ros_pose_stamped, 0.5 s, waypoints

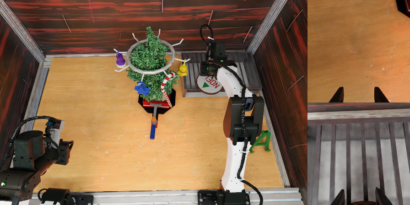R 583 -307 94, 58 -2 -82, -2 -100 1, 40. L 196 274 208, 64 -11 -76, -18 -98 0, 36. Camera -20 -46 924, 46 0 -89, -2 -100 -2
right_pose: {position: {x: 0.5827, y: -0.3068, z: 0.0941}, orientation: {x: 0.953, y: -0.008, z: 0.304, w: 0.006}}
right_gripper: {position: 0.0402}
left_pose: {position: {x: 0.1961, y: 0.2740, z: 0.2078}, orientation: {x: 0.935, y: -0.084, z: 0.344, w: 0.029}}
left_gripper: {position: 0.0358}

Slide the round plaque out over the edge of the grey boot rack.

right_pose: {position: {x: 0.5651, y: -0.3040, z: 0.1021}, orientation: {x: 0.960, y: -0.005, z: 0.279, w: 0.002}}
right_gripper: {position: 0.0398}
left_pose: {position: {x: 0.1961, y: 0.2742, z: 0.2081}, orientation: {x: 0.935, y: -0.084, z: 0.343, w: 0.028}}
